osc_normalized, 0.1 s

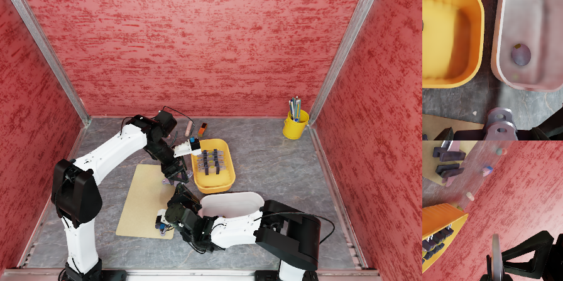R 266 39 153, 93 27 -25, 4 59 81, 7. L 308 28 172, -18 -54 -82, -92 -20 34, 58. Camera -128 -62 888, 63 0 -77, 0 -100 0

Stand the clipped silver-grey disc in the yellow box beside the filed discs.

[-0.001, -0.003, -0.007, -0.008, 0.004, 0.000, 1.00, -0.001, 0.001, 0.005, 0.000, 0.000, 0.000, -0.55]
